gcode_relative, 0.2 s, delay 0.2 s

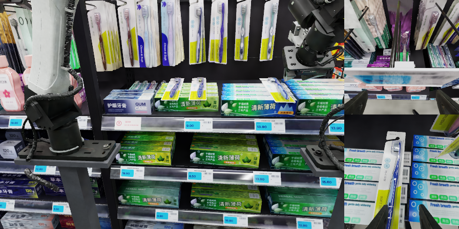R 240 -233 104, 69 2 -72, 5 -100 2, 42. L 190 478 306, 83 2 -55, 1 -100 -2, 94. Camera -427 1 281, 91 14 -40, 13 -99 -5

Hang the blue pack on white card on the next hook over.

T1 G91 G1 X2.8 Y3.2 Z-3.8 A-0.2 B0.8 C-0.5 S41.8
